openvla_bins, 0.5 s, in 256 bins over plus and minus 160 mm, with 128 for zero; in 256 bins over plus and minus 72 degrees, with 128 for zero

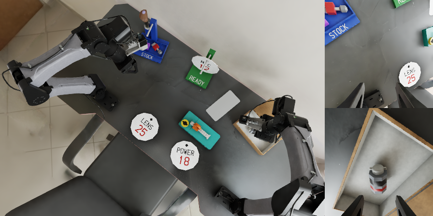R 429 99 889, 8 21 97, 38 -91 17, 47. L -122 -169 821, 39 24 89, 51 75 -43, 49. Camera 952, 0 -19 -98

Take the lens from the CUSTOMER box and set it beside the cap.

124 132 153 128 127 128 131 129 127 128 128 128 128 137
